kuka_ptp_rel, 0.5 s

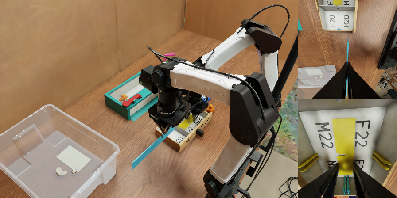R joints 40 111 67 -46 0 -44, 257 -39 17, 0 -1 -100, 99 -11 0, 33. L joints -10 83 70 -77 0 83, 237 208 165, 0 0 -100, -100 7 0, 3. Camera -44 666 779, 46 -60 -66, -79 -61 0

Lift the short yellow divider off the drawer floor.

R: PTP_REL {A1 -0.37, A2 -5.08, A3 6.87, A4 -11.28, A5 0.25, A6 -0.46}
R: GRIP(26.8)
L: GRIP(0.0)
